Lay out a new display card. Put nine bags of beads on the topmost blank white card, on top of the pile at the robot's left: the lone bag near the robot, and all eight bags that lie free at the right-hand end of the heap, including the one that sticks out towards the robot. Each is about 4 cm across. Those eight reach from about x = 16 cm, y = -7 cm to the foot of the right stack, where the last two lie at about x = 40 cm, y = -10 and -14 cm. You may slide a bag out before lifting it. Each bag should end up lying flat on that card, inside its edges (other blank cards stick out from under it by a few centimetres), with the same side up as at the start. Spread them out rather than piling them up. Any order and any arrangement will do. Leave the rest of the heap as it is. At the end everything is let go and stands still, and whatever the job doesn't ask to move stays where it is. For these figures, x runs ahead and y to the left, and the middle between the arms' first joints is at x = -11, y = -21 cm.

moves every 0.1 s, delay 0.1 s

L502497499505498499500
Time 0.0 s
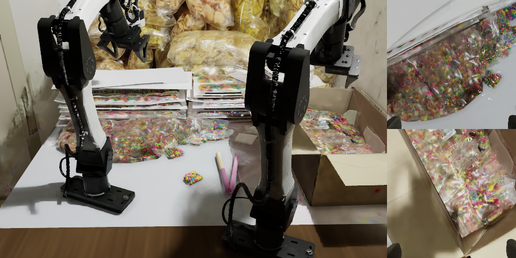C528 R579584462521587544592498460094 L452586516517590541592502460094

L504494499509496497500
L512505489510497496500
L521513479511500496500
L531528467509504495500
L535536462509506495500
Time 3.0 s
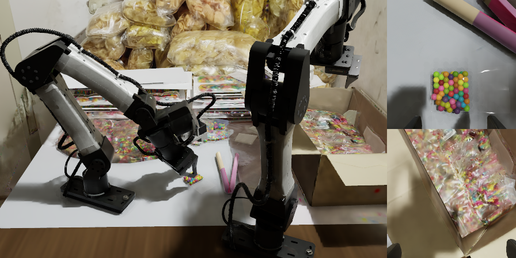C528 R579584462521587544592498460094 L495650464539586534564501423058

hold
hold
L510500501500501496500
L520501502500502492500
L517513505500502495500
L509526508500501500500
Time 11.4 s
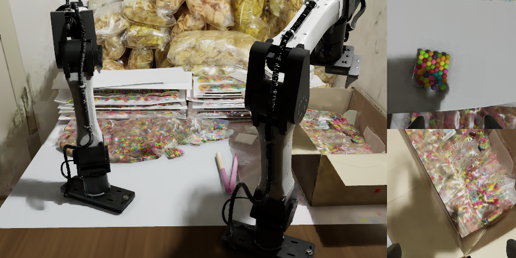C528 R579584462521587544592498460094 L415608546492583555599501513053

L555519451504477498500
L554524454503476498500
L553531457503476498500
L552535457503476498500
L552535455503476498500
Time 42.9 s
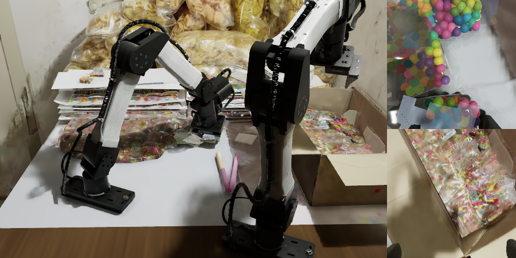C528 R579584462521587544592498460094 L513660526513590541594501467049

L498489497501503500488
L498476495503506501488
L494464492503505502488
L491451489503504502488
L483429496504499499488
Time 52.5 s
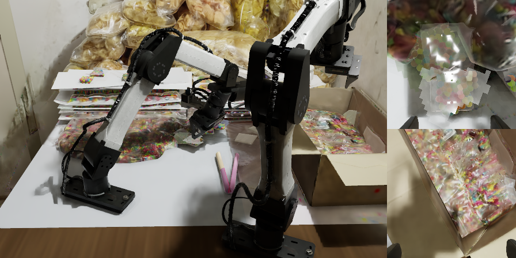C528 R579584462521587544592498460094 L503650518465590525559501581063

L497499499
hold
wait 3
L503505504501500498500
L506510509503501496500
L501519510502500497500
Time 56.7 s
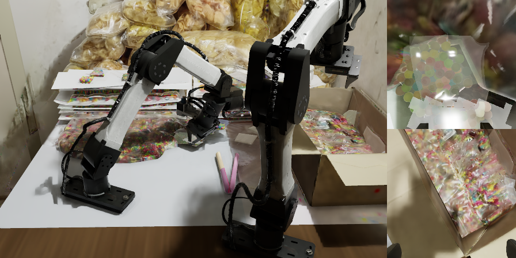C528 R579584462521587544592498460094 L499659521464590525562503579040

L500450499500518498500
L496441504502517498500
L480433508502518499500
L464429511502519500500
L446424514502520500500
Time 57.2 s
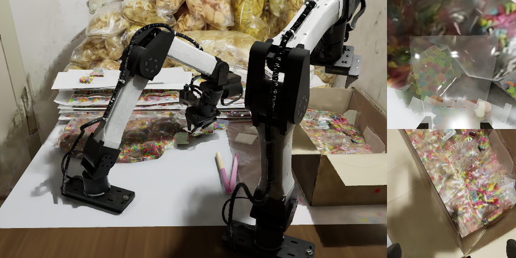C528 R579584462521587544592498460094 L498648521470591528576505565040

L435423515502521501500
L433425516503523501500
L436429517504525500500
L437442523503525501500
L438452529502525501500
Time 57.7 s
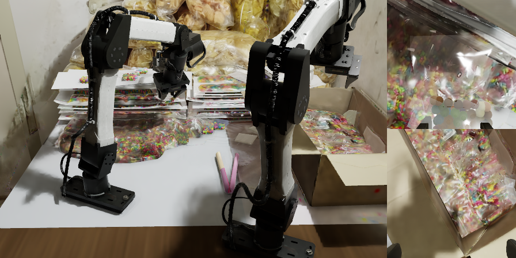C528 R579584462521587544592498460094 L476625529476591534585503552040

L437459537504524501500
L439457545507523499500
L438456553511520498500
L438460560514518498500
L444475561513515500500
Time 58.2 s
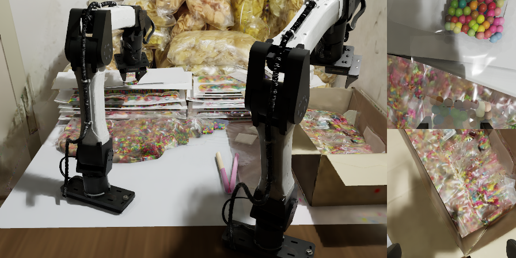C528 R579584462521587544592498460094 L442613544482592534593504537040

L449487559512512501500
L466494546511509500500
L478494534510506500500
L491491525510505500500
L497488522510503500500
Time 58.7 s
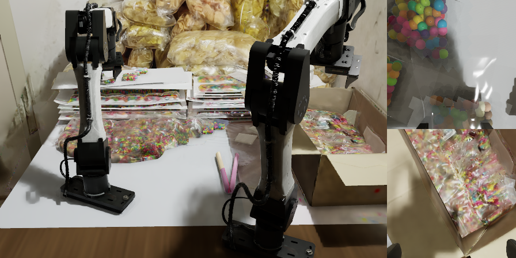C528 R579584462521587544592498460094 L423619557485593533595504532040

L500488521510503500500
L500490519509502500500
L500490518509502500500
L500491518509502500500
L500491518509502500500
L500491518509502500500
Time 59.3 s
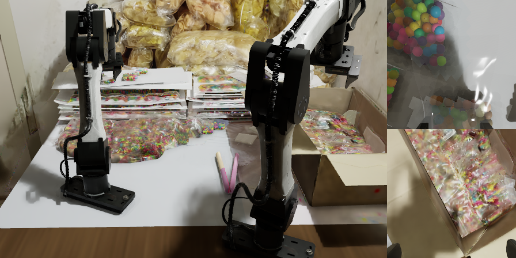C528 R579584462521587544592498460094 L422619558485593533595504531040

L500491517508502500500
L500491517508502500500
L500491515508502500500
L500491512507501500500
L499492508505501500500
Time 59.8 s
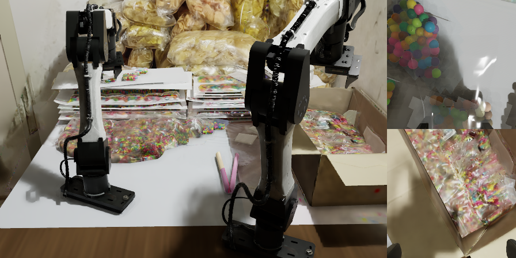C528 R579584462521587544592498460094 L423619560486592536595503530040

L499492503503500501500
L498493500
L499494499
L499494499
L499494499
L499494499
L499494499
L500495499
L500495499
L500495499
L500495499
L500496499
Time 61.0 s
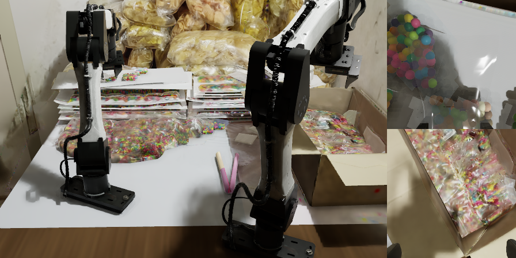C528 R579584462521587544592498460094 L423619563487591539596501529040

L500497498
L500497498
L500497498
L500498498
L499498498
L499500498
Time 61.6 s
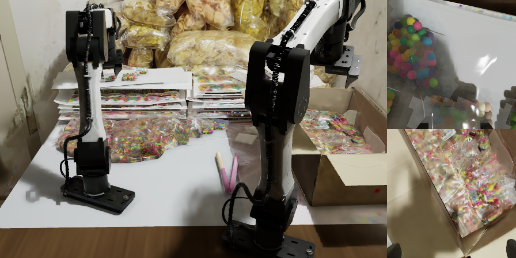C528 R579584462521587544592498460094 L423618563487590540596501529040

hold
L500502499
L500502499
L500502499
L499501499
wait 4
L500504500500500499521
L500507500500500499521
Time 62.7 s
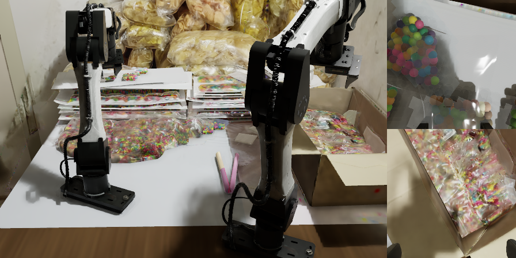C528 R579584462521587544592498460094 L423617562486591540596502530043

L500506500500500500514
L500506500
L501492497502501500500
L501477494504503501500
L501467492507502501500
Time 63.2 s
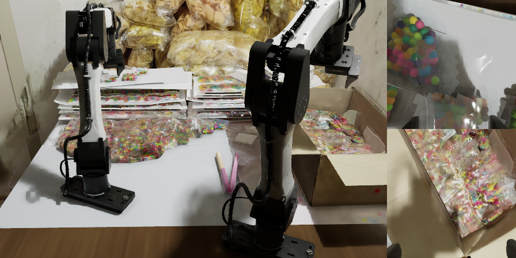C528 R579584462521587544592498460094 L423616562486590541596501529060

L502462492508501502500
L512468489508501501500
L522478484506502501500
L540495471504504500500
L555510459501506499500
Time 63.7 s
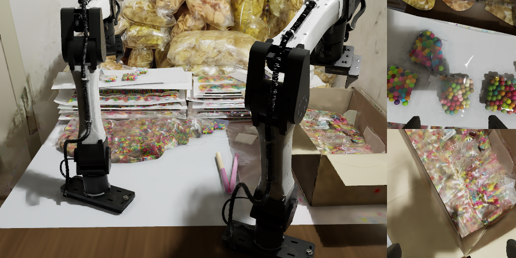C528 R579584462521587544592498460094 L426602557485585551596500528060

L563523456501507498494
L564525462503507497494
L565538469502506497488
L566548475501506498488
L567553479501507498488
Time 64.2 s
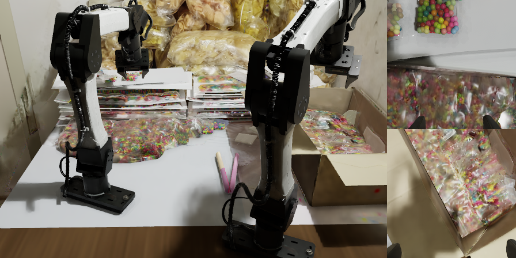C528 R579584462521587544592498460094 L452610537494586551599500512048

L567553480502507497488
L564552481503507496488
L562554481503508497488
L547557484500505498488
L534561486496502500488
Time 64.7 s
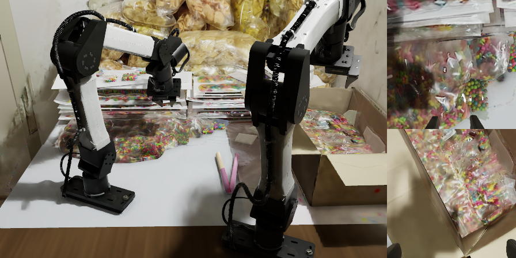C528 R579584462521587544592498460094 L479630524504587549600499494026

L518554495495496501488
L510547501494493502490
L505535503496493502492
L503526503497495502494
L503516503499497501495
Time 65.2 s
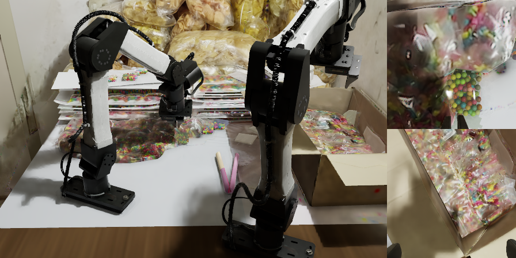C528 R579584462521587544592498460094 L485645521501590543600501496004

L503512502
L503511502
L503511502
L503511502
L503511501
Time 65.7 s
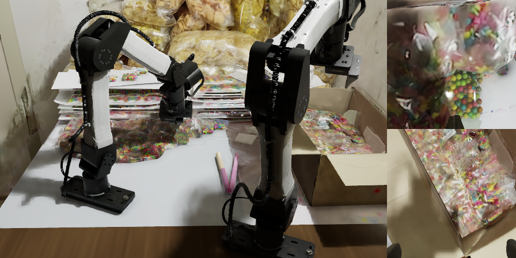C528 R579584462521587544592498460094 L485646522500590543600501498000

L502510501
L502505501
L500502501
L500502500
L499501499
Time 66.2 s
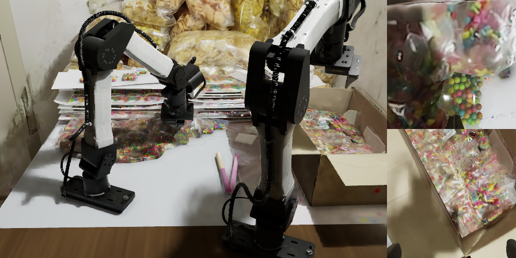C528 R579584462521587544592498460094 L486648522499590543600501499000

L499502499
L499501498
L499501498
L499501498
L499501499
L499501499
L499501499
L502504503501500499500
L506508507503500498500
L507515507
L505521506501500499500
L502523501499500500500
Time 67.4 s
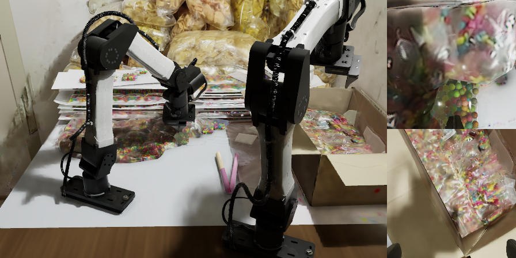C528 R579584462521587544592498460094 L487651524500590544600500499000

L500522499499500501500
L499516498
L499511498499500500500
L497506498499499500500
L496506497499498501500
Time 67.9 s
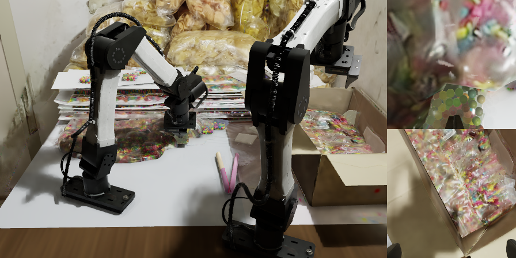C528 R579584462521587544592498460094 L488657524499590543600502499000

L500506495
L503506494
L507505492
L511505490
L515505489497500500500
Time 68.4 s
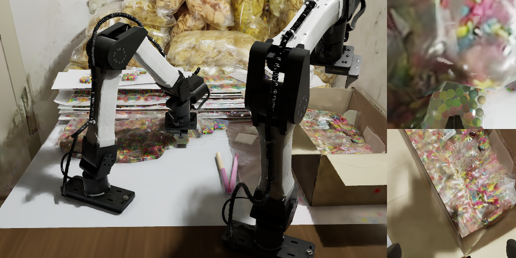C528 R579584462521587544592498460094 L488657524497589545600503501000

L517505488496500499500
L516505486495501500500
L513504485494501501500
L512499488496501501500
L512494492498500501500
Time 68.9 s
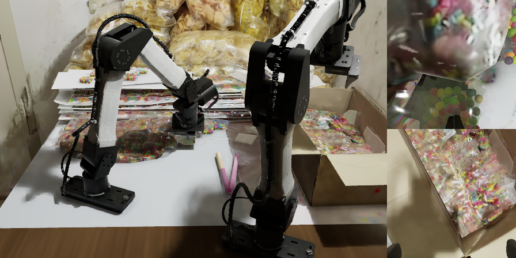C528 R579584462521587544592498460094 L494657521498589546600502500000

L509485493502501500540
L506478493506501499540
L498478489507502499539
L492477485507502499516
L489482487505501500508
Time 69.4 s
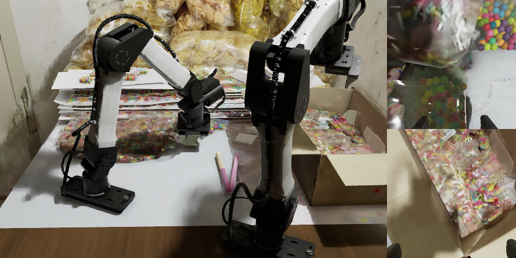C528 R579584462521587544592498460094 L499654518499588548600502498046

L492487494503500500500
L494492498
L494494499
L494494498
L494494498
L494495498
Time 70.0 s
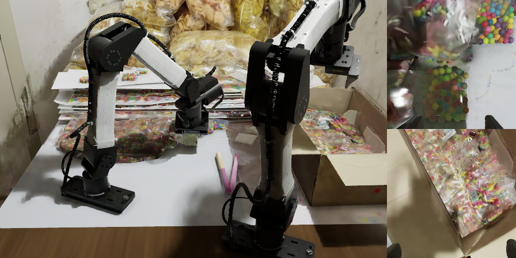C528 R579584462521587544592498460094 L497651516500586551600502496054

L495496499
L497498499
L498500499
L498501500
hold
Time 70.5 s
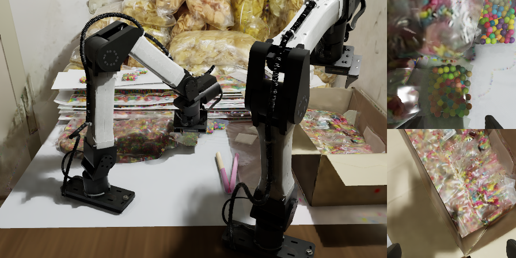C528 R579584462521587544592498460094 L496649515500586552600502496054

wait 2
L506502505501502497500
L511504511503505496500
L508515514502505497500
L505524516501504498500
L502528514
L502530509498502500500
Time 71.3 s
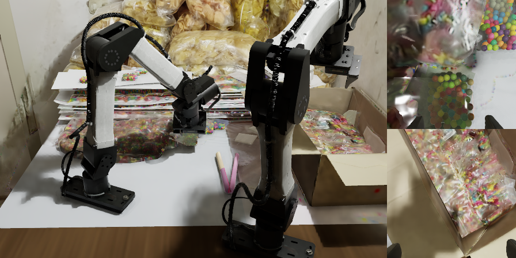C528 R579584462521587544592498460094 L496652518501584554600502496054

L505522505498503499500
L508515504498503499500
L508512503498503498500
L507511503498503499500
L507511503498503499500
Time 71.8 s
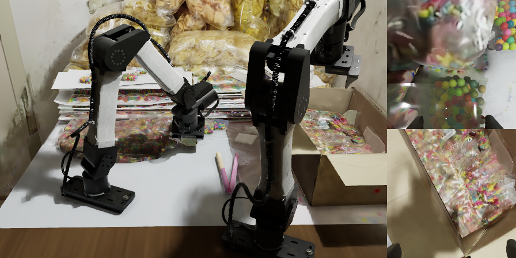C528 R579584462521587544592498460094 L495656519500584553600503496054

L507511502498502499500
L507511502498502499500
L506508502498502498500
L506502502499502498500
L505500502
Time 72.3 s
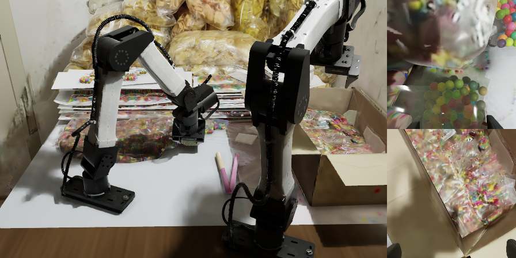C528 R579584462521587544592498460094 L495659519500585552600503494054

L504500501
L503499501
L502499501
hold
hold
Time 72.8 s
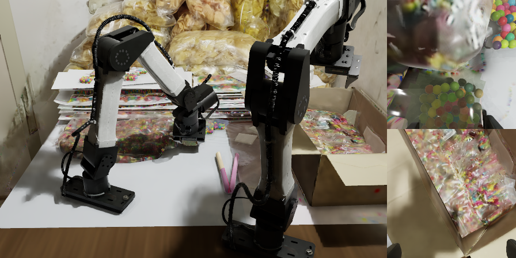C528 R579584462521587544592498460094 L496659519502586552600502493054

hold
hold
hold
L500499500500500500494
L499500499500500500494
L499500499500500500488
